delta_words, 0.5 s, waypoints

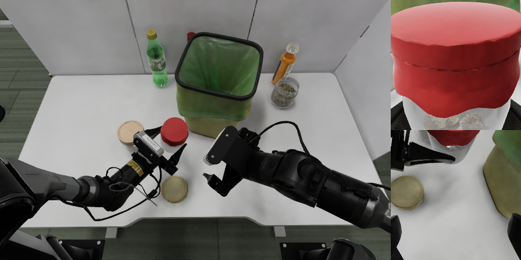R 54 500 216, -45 76 47, 56 -17 81, 99. L -68 564 305, 60 21 77, 72 28 -63, 71. Camera 722, -1 86 50, 100 1 0

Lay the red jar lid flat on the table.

R left 27 up 16 near 29 ccw 6 tipright 4 open 1 L right 66 down 42 near 72 tipaway 2 cw 24 tipleft 11 close 41
